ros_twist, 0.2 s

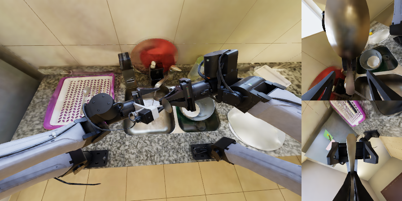R 175 -44 276, -16 96 -23, -72 -27 -64, 8. L 199 -35 244, 31 -95 -3, -73 -22 -65, 73. Camera 49 12 562, 42 -5 -91, -5 -100 3

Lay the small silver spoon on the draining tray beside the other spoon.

right_twist: {linear: {x: 0.000, y: 0.000, z: 0.000}, angular: {x: 0.00, y: 0.00, z: 0.00}}
right_gripper: {position: 0.000}
left_twist: {linear: {x: 0.000, y: 0.000, z: 0.000}, angular: {x: 0.00, y: 0.00, z: 0.00}}
left_gripper: {position: 0.074}
